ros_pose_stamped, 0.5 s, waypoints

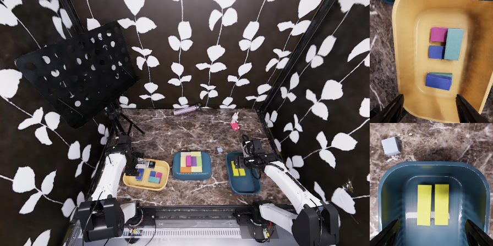R 248 -270 95, 36 2 -93, 0 -100 -3, 85. L 219 301 108, 14 -17 -97, -98 11 -16, 75. Camera -101 71 899, 62 -2 -78, -1 -100 2
right_pose: {position: {x: 0.2483, y: -0.2701, z: 0.0946}, orientation: {x: -0.983, y: 0.002, z: -0.183, w: 0.013}}
right_gripper: {position: 0.0849}
left_pose: {position: {x: 0.2185, y: 0.3011, z: 0.1084}, orientation: {x: 0.658, y: -0.744, z: 0.113, w: 0.004}}
left_gripper: {position: 0.0748}

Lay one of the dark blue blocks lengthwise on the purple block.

right_pose: {position: {x: 0.2482, y: -0.2701, z: 0.0944}, orientation: {x: -0.983, y: 0.002, z: -0.183, w: 0.013}}
right_gripper: {position: 0.0847}
left_pose: {position: {x: 0.2132, y: 0.3149, z: 0.0922}, orientation: {x: 0.621, y: -0.774, z: 0.124, w: 0.001}}
left_gripper: {position: 0.0755}
